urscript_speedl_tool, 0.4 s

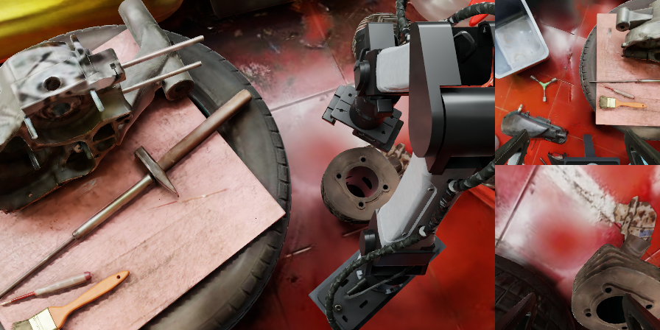R 194 866 377, 0 100 8, 87 4 -50, 82. L -395 504 -24, -31 89 34, 77 2 64, 93. Camera 1026, 0 94 34, 100 0 0

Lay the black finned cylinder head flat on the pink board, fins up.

speedl(in_tool([0.217, 0.005, 0.054, 0.06, 0.17, -0.48]), a=5) # right
rq_move(28) # right
speedl(in_tool([0.000, 0.000, 0.000, 0.00, 0.00, 0.00]), a=5) # left
rq_move(0) # left
